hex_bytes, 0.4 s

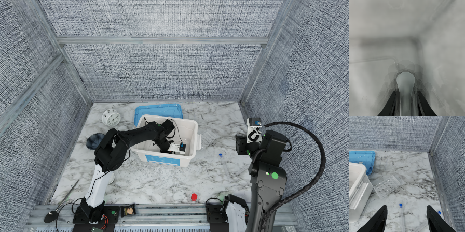R 291 569 365, 4 50 87, 100 -5 -1, 54. L -6 851 404, 44 85 -28, -28 -16 -95, 30. Camera 877, 0 77 64, 100 0 0

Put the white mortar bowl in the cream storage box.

8168098007F48197FB69B8C684D6957F97FD7FAAB3
